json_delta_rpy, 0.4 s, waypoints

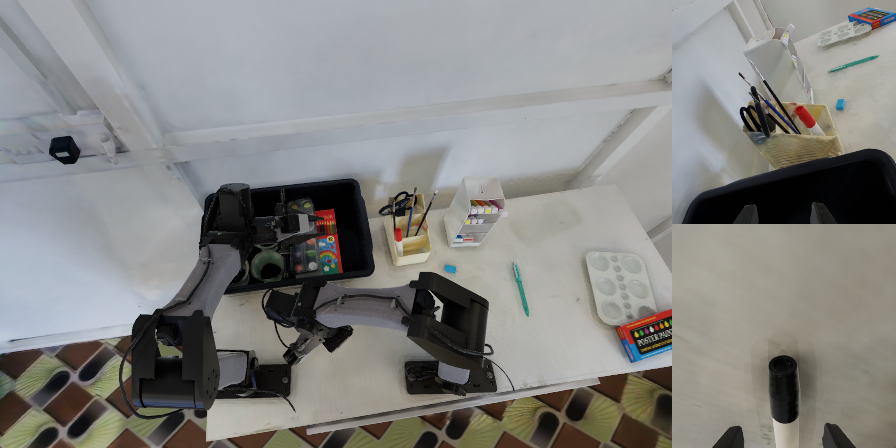R 108 31 40, 11 -15 -98, 77 63 -1, 43. L 287 57 214, 17 -96 -21, -92 -8 -39, 30. Camera -89 15 900, 49 0 -87, -2 -100 -2

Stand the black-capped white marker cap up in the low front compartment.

{"right": {"position": {"x": -1.0, "y": 0.5, "z": -25.2}, "rotation": {"roll": 0.7, "pitch": 0.1, "yaw": 1.1}, "grip": 0.48}, "left": {"position": {"x": -0.2, "y": -0.2, "z": 0.3}, "rotation": {"roll": 0.0, "pitch": 0.1, "yaw": 0.0}}}
